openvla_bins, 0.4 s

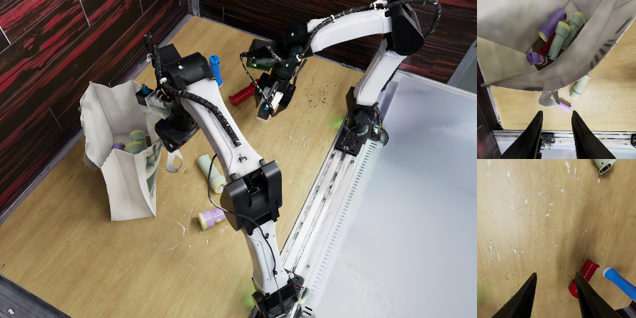R 85 -149 1126, -22 57 79, -91 -40 4, 54. L -141 -40 884, -26 48 84, 55 -64 53, 40. Camera 969, 0 -54 -84

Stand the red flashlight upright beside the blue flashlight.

113 115 138 141 153 135 155 148 130 158 118 149 137 152
